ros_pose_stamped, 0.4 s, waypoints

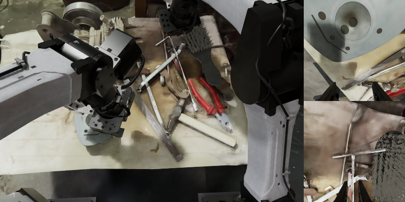R 485 -93 78, 27 3 -96, 22 -97 4, 19. L 205 60 81, -1 -15 -99, 96 -28 4, 58. Camera 22 2 569, 43 -3 -90, -4 -100 2
right_pose: {position: {x: 0.4847, y: -0.0926, z: 0.0784}, orientation: {x: 0.984, y: 0.112, z: 0.137, w: 0.002}}
right_gripper: {position: 0.0187}
left_pose: {position: {x: 0.2054, y: 0.0597, z: 0.0815}, orientation: {x: 0.799, y: 0.597, z: -0.048, w: 0.058}}
left_gripper: {position: 0.0584}

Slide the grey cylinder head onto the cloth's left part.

right_pose: {position: {x: 0.4809, y: -0.0946, z: 0.0698}, orientation: {x: 0.986, y: 0.112, z: 0.121, w: 0.010}}
right_gripper: {position: 0.0183}
left_pose: {position: {x: 0.1969, y: 0.0646, z: 0.0788}, orientation: {x: 0.797, y: 0.600, z: -0.057, w: 0.037}}
left_gripper: {position: 0.0576}
